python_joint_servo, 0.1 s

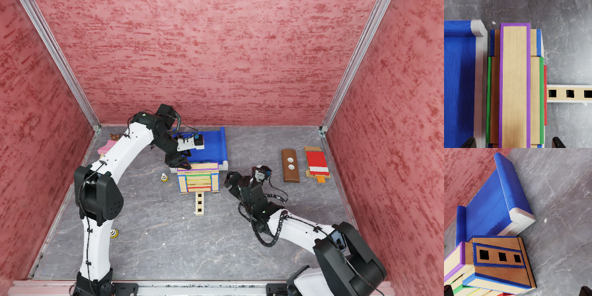R joints 35 80 34 15 17 62, 348 -124 124, 84 23 -48, -21 -69 -69, 92. L joints -21 124 122 -73 28 61, 410 62 168, 3 -51 -86, -100 -7 1, 56. Camera -126 -62 893, 64 0 -77, 0 -100 0
right.servo_j([0.604, 1.388, 0.594, 0.264, 0.293, 1.085])
right.gripper.move(0.092)
left.servo_j([-0.365, 2.165, 2.122, -1.282, 0.492, 1.069])
left.gripper.move(0.056)

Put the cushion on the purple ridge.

right.servo_j([0.479, 1.416, 0.639, 0.205, 0.213, 0.876])
right.gripper.move(0.093)
left.servo_j([-0.351, 2.147, 2.177, -1.338, 0.506, 1.093])
left.gripper.move(0.057)
